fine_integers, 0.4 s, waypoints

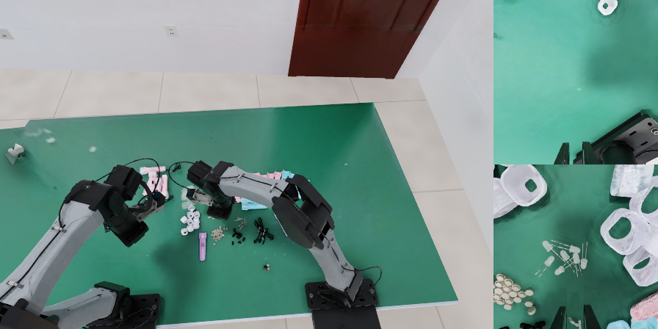R 268 22 36, 3 2 -100, 94 -33 2, 15. L 171 255 145, -1 0 -100, -71 -70 1, 12. Camera -85 -31 900, 52 -3 -85, -7 -100 0
26805,2239,3650,-25633,-18119,-588,1535,17099,25530,14545,28974,-12066,-145,1182

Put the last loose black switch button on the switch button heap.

12512,-7478,4908,-22969,-21082,-1282,1531,17108,25523,14546,28972,-12066,-135,1168
